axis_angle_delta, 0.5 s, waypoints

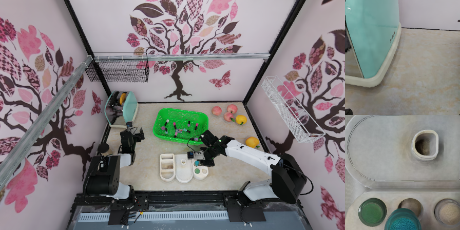R 179 -87 88, -3 37 -93, 100 5 -2, 27. L 392 323 118, 94 9 -32, 10 -100 0, 94. Camera -132 65 887, 64 0 -76, -1 -100 -1

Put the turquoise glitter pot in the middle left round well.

right position: 0.6 0.2 -1.9; rotation: -0.31 -0.85 -0.44 1.4; gripper: 2.0
left position: 0.0 0.0 0.0
